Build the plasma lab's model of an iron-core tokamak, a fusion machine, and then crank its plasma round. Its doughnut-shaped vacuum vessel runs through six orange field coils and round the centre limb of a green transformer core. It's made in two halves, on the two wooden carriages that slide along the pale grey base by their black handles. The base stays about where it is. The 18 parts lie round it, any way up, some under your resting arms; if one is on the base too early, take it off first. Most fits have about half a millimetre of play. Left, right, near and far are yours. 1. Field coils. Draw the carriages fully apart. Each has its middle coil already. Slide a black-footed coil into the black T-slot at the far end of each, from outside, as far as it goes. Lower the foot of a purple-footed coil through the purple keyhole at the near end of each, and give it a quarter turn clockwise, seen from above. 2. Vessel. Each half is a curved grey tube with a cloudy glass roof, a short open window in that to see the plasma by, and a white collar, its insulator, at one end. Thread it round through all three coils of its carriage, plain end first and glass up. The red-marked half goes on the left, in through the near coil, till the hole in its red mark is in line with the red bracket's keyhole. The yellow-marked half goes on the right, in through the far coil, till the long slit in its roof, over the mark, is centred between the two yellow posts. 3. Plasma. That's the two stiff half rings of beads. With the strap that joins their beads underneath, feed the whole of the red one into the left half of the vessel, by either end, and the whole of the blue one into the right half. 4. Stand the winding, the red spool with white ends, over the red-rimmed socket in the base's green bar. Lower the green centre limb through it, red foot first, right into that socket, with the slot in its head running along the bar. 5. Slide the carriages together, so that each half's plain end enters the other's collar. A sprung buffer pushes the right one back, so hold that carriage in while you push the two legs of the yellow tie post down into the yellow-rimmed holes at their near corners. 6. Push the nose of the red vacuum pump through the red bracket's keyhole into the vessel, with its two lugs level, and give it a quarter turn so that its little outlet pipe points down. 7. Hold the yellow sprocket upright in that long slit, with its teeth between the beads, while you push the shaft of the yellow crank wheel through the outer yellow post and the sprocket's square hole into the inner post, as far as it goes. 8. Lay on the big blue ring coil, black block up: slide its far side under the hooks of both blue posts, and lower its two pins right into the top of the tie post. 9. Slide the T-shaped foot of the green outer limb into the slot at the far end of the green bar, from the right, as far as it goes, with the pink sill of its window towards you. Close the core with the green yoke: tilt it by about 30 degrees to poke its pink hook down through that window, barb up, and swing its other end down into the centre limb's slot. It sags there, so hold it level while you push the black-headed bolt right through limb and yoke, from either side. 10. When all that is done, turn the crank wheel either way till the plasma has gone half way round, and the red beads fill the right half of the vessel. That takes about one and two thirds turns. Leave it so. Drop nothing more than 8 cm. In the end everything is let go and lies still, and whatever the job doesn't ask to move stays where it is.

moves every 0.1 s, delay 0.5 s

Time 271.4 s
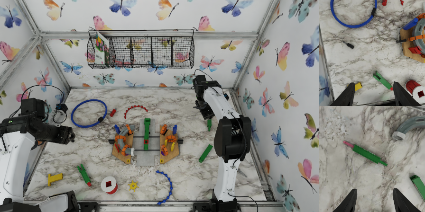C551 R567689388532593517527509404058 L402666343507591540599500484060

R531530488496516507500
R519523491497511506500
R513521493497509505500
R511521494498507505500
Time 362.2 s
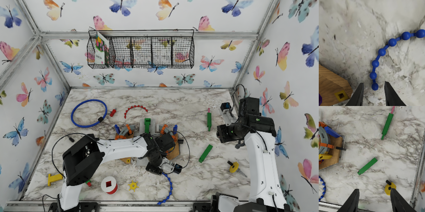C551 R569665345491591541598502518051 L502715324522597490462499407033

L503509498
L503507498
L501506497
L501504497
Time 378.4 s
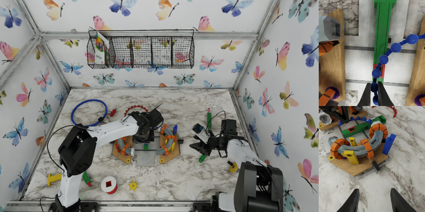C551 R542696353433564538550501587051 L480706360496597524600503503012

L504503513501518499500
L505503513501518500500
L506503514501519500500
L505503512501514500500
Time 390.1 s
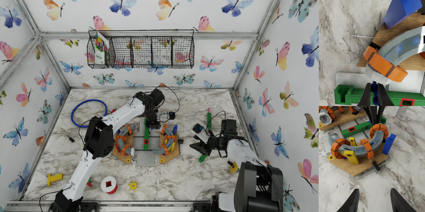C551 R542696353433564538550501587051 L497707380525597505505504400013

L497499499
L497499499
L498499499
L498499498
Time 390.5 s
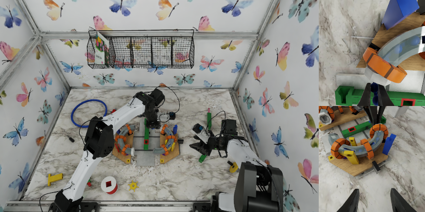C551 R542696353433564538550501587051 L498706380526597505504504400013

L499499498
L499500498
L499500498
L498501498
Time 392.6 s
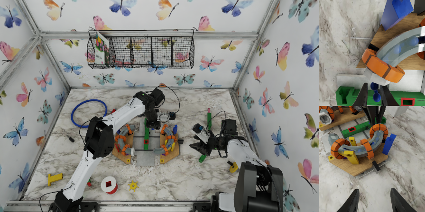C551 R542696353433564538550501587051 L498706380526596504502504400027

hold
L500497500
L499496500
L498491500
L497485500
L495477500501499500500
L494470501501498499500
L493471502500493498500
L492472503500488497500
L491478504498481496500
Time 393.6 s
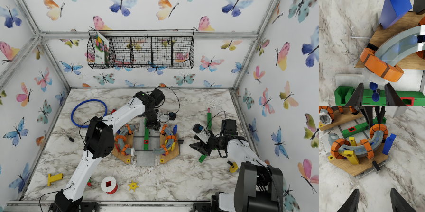C551 R542696353433564538550501587051 L497706379525597503502503400034

L492479505498477495500
L494481506498473494500
L496484508498472493500
L497485509499471492500
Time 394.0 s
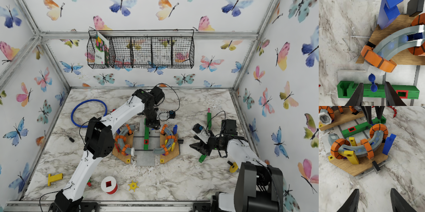C551 R542696353433564538550501587051 L497702379525597503504502400034

L498485510499470492500
L498484511499470491500
L499483512500470491500
L497483511499470490500
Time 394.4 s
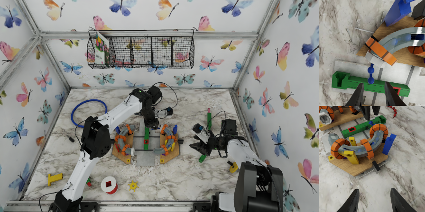C551 R542696353433564538550501587051 L494701378525597503523497403034

L497483511499470490500
L497484511499470490500
L497484511499471490500
L497485510499471490500
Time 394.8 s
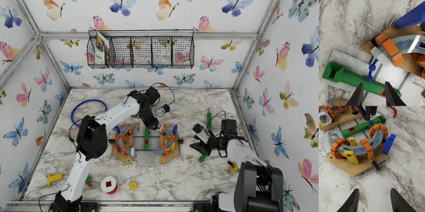C551 R542696353433564538550501587051 L493701377527596505547491412034

L496485509499471490500
L496485509499471490500
L496484509499471490500
L496484510498471489500
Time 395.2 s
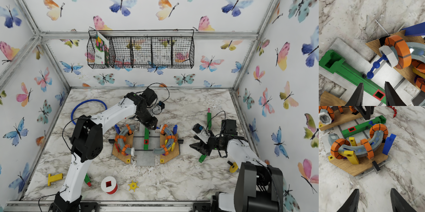C551 R542696353433564538550501587051 L491702377530595508570483431034

L495485510498470489500
L494486509498470489500
L494486508498471489500
L494486508498471489500
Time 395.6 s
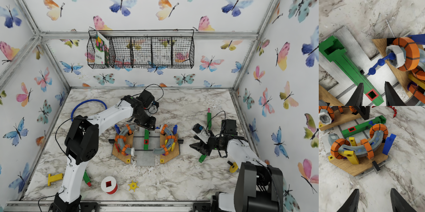C551 R542696353433564538550501587051 L489702375533594510584476452034

L494486508498471489500
L494487508498471488466
L493487507498471488466
L494488508498473488486
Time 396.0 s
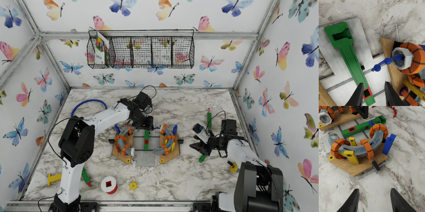C551 R542696353433564538550501587051 L487703374535593512591469474034

L495488509498474489500
L499490511499478490500
L502493512500482492500
L503492512502487494500
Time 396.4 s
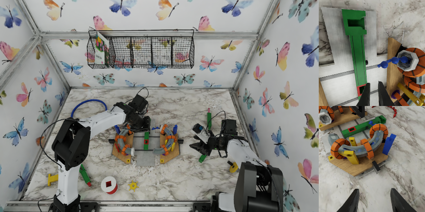C551 R542696353433564538550501587051 L485704372538591515592462500007

L504493512504491495500
L504495512504494497500
L505497511504496498500
L506498511504497498500
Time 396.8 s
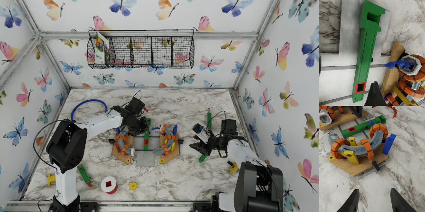C551 R542696353433564538550501587051 L484705371540590518587456522000

L506500511504497499500
L506502511503497499500
L504503511503497500500
L503503510503498500500
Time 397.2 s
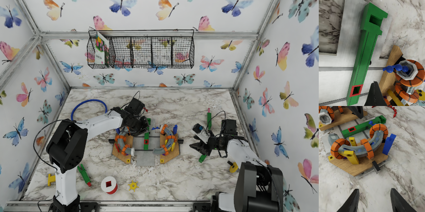C551 R542696353433564538550501587051 L485705372542588520583453529000

L503500510503498500500
L503499509503498500500
L503499509503498500500
L503499509503498500500
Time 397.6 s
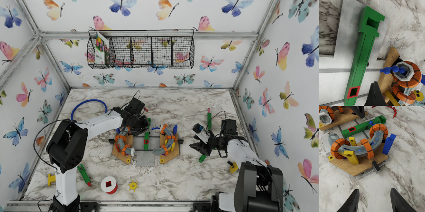C551 R542696353433564538550501587051 L486705373543588521583452530000

L503499508503499500500
L502498507
L501499504
L500499502
hold
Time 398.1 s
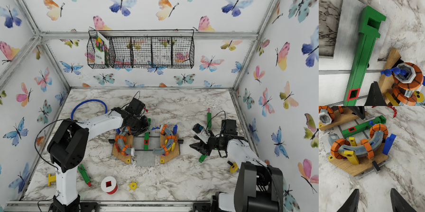C551 R542696353433564538550501587051 L486706374543588522582452530000

hold
hold
L501501500
L502502500500499500500
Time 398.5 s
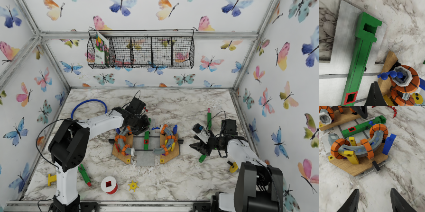C551 R542696353433564538550501587051 L486705375543587524582451530000

L505503501
L508504502
L509504503
L510503504500502500500
L510501504500505500500
L510500504500508500500
L508501501499511500500
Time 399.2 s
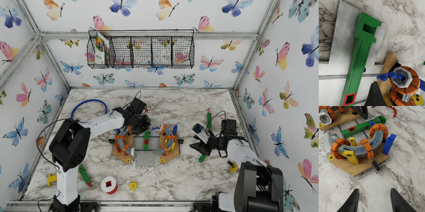C551 R542696353433564538550501587051 L487706375543587524582451530000

L508502500499513500500
L510501501499515499500
L512501501500516498500
L514501501500516496500
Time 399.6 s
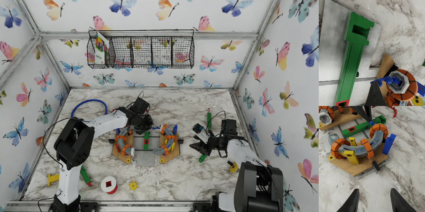C551 R542696353433564538550501587051 L491707377543587525582451528000

L516501501501516495500
L518501502501516495500
L520501502501517494500
L521501502501517493500
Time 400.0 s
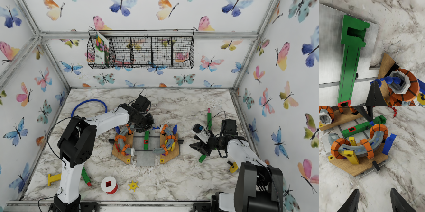C551 R542696353433564538550501587051 L491707378541589519587455521000

L523501502502517492500
L524501502502516492500
L526501502503515491500
L527501502502515491500
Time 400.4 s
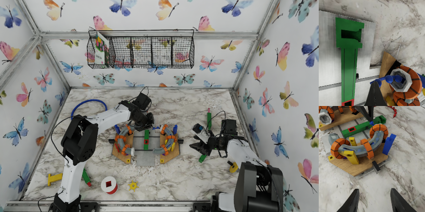C551 R542696353433564538550501587051 L491706378541590514590457513000

L528501501502515490500
L530501501502516489500
L531501501503516489500
L533501501502516488500
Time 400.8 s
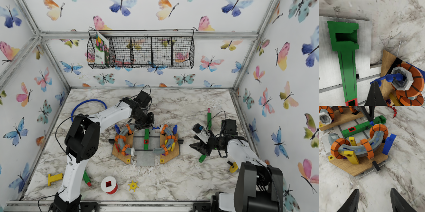C551 R542696353433564538550501587051 L491706378540591508591459505000

L534501500502516488500
L535501500502517487500
L537501500502517487500
L538501499502517486500
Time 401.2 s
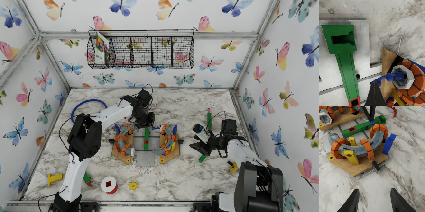C551 R542696353433564538550501587051 L491706378539592504592461498000

L539502499502517485500
L540502498502516485500
L528505492499515491500
L516505489497511495500
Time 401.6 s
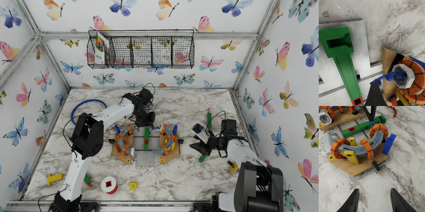C551 R542696353433564538550501587051 L491706379537593500592463490000

L508504488496509497500
L502502490496506498500
L500501491496505498500
L500501492496504498500
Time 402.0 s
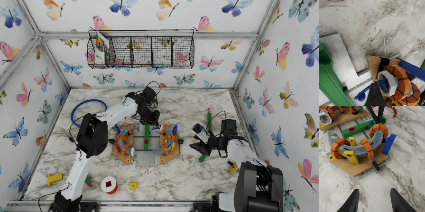C551 R542696353433564538550501587051 L499706381546589499587455477000

L500501492496503498500
L500501492496503498500
L500501493496502499500
L500501494496501499500
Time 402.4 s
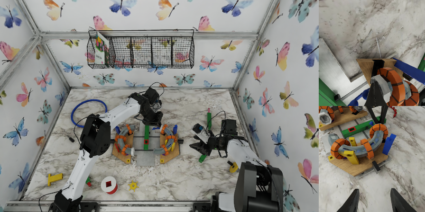C551 R542696353433564538550501587051 L502707380547588497584454472000

L499502495497501500500
L499502496
L499502498
hold
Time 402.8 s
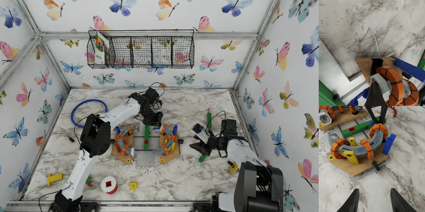C551 R542696353433564538550501587051 L502706380548588495583453470000

hold
hold
hold
hold
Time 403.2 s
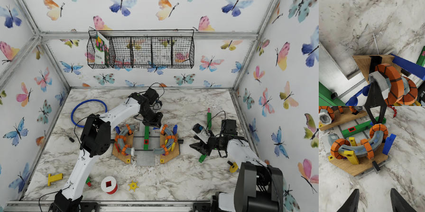C551 R542696353433564538550501587051 L502706378549587492582451471000

hold
L498501501
L496501502
L492497503
L488492503
L483486496499501501500
L479479491
L475476479497501501500
L474472468496501502500
L479472472
L482473471499501500500
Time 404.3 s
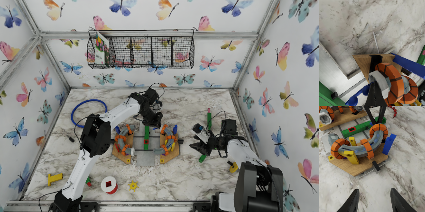C551 R542696353433564538550501587051 L502707378548587491582451470000

L484476468499501499500
L484478464499502499500
L487479464499502498500
L490481469501502497500
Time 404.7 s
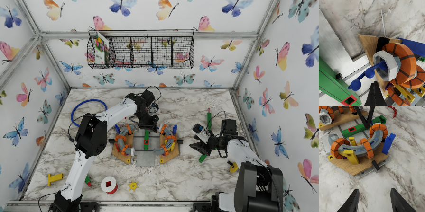C551 R542696353433564538550501587051 L495706370545588483584452473000

L493483472501502497500
L497484481502502496500
L501486486503501496500
L502489488503501496500
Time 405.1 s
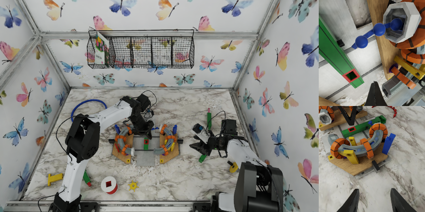C551 R542696353433564538550501587051 L487704358541588476586454476000

L503490487503501496500
L503488491504500496500
L505488495504500496500
L507488498505499496500
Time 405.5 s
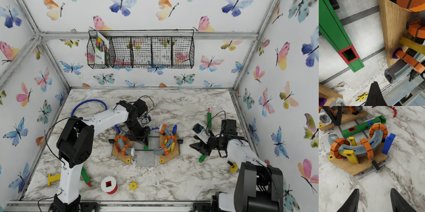C551 R542696353433564538550501587051 L485704350540588473585454477000

L509490498504499496500
L508490497504499497500
L507490498504499497500
L505491499503499497500
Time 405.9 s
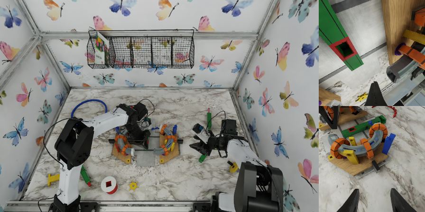C551 R542696353433564538550501587051 L484706347539587471585454475000

L504490499503499497500
L503489500503499497500
L502489499503499498500
L502489499502499498500
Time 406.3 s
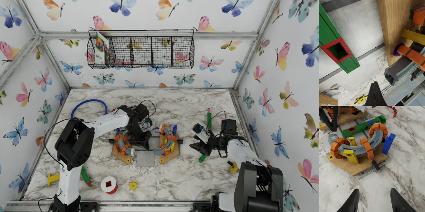C551 R542696353433564538550501587051 L486706346540587472585453475000

L502490499502499498500
L502489499503499498500
L501490500502499498500
L501493500
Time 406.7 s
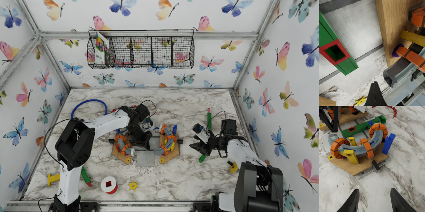C551 R542696353433564538550501587051 L487707346540587472584453474000

L501498501
hold
hold
hold
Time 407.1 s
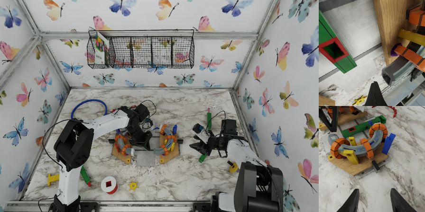C551 R542696353433564538550501587051 L487705345541587474584452474000

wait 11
L501502500
L502503500500501500500
L504504499
L507506498501502501500
L509505497
L510504497501500501500
L510502499501496501500
L509501501501493500500
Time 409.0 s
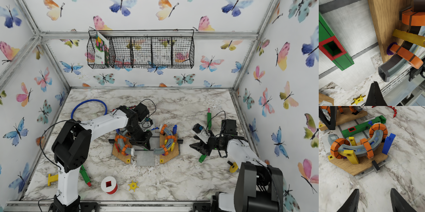C551 R542696353433564538550501587051 L487704346542587475584452474000

L508501501501492501500
L506502500501491501500
L505500499502491501500
L506498500503491501500
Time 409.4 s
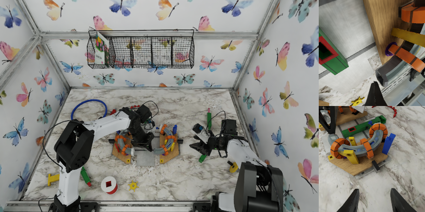C551 R542696353433564538550501587051 L490705344542587474584452474000

L506494500503491500500
L507491500503491499500
L506489500504491499500
L507489500504491499500
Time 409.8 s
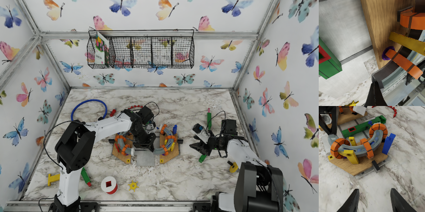C551 R542696353433564538550501587051 L492707343543587475585452480000

L507489500504491499500
L507490501503491498500
L507490501503491498500
L507489501503492498500
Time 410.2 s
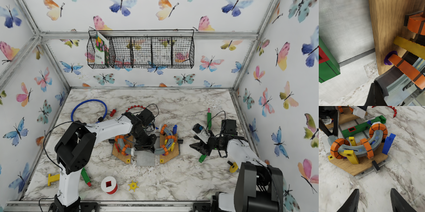C551 R542696353433564538550501587051 L494708343544587479588453488000

L506489501504494498500
L505489500504495498500
L504489501504497498500
L504489501504498498500
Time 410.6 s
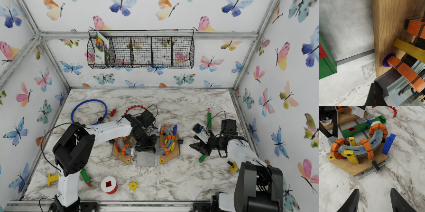C551 R542696353433564538550501587051 L495708343545588483589454495000

L503489501504499498500
L503489501504500498500
L503490501504500498500
L502493501503500499500
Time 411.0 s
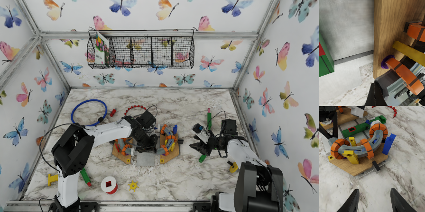C551 R542696353433564538550501587051 L496708343546588486589454501000

L501497501
hold
L499502501
L499502501
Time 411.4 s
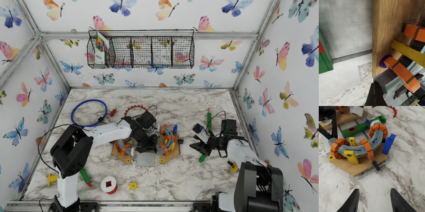C551 R542696353433564538550501587051 L497707343547588487588453501000

hold
hold
hold
hold
